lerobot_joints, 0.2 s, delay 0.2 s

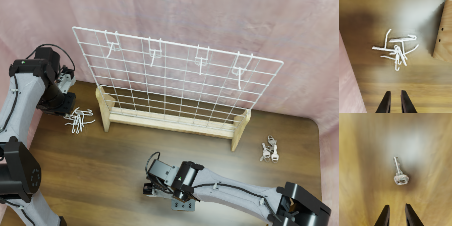R joints 64 98 64 -56 0 -23, 126 -48 56, -1 -1 -100, 100 -7 -1, 24. L joints 2 113 100 -77 1 12, 374 323 128, -1 1 -100, -17 -98 0, 16. Camera 16 2 947, 40 -1 -92, -1 -100 1
{"right_j1.pos": 63.7, "right_j2.pos": 97.6, "right_j3.pos": 64.2, "right_j4.pos": -56.4, "right_j5.pos": 0.3, "right_j6.pos": -22.6, "right_grip.pos": 26, "left_j1.pos": 1.8, "left_j2.pos": 112.7, "left_j3.pos": 99.9, "left_j4.pos": -77.0, "left_j5.pos": 0.6, "left_j6.pos": 11.5, "left_grip.pos": 18}

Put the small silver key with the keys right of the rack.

{"right_j1.pos": 67.7, "right_j2.pos": 106.5, "right_j3.pos": 75.5, "right_j4.pos": -58.7, "right_j5.pos": 0.9, "right_j6.pos": -36.0, "right_grip.pos": 27, "left_j1.pos": 1.8, "left_j2.pos": 112.7, "left_j3.pos": 99.9, "left_j4.pos": -77.0, "left_j5.pos": 0.6, "left_j6.pos": 11.5, "left_grip.pos": 18}
